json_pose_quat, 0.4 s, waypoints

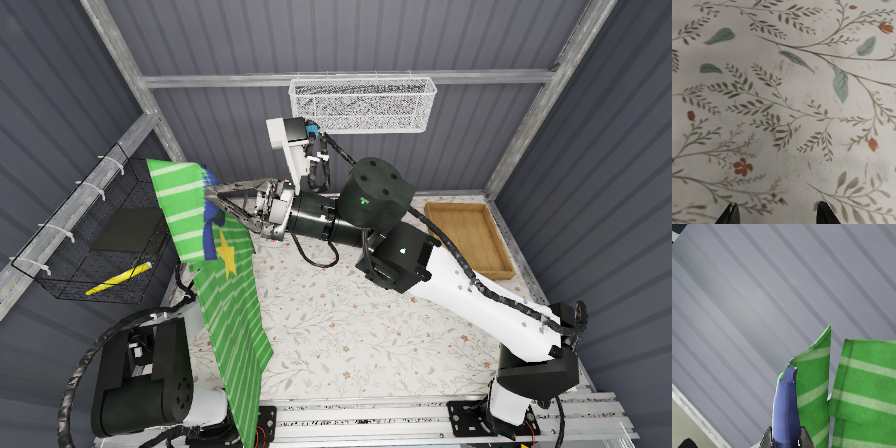R 189 200 564, 5 95 31, 73 17 -66, 11. L 382 364 64, 75 10 -65, 12 -99 -1, 40. Camera -54 60 794, 64 -1 -77, -2 -100 -1
{"right": {"position": [0.189, 0.200, 0.564], "rotation": [0.734, -0.548, -0.216, -0.338], "gripper": 0.011}, "left": {"position": [0.382, 0.364, 0.064], "rotation": [0.031, -0.908, -0.054, -0.415], "gripper": 0.040}}

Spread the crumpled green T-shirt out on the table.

{"right": {"position": [0.189, 0.201, 0.561], "rotation": [0.733, -0.552, -0.215, -0.335], "gripper": 0.000}, "left": {"position": [0.381, 0.364, 0.064], "rotation": [0.035, -0.906, -0.057, -0.418]}}
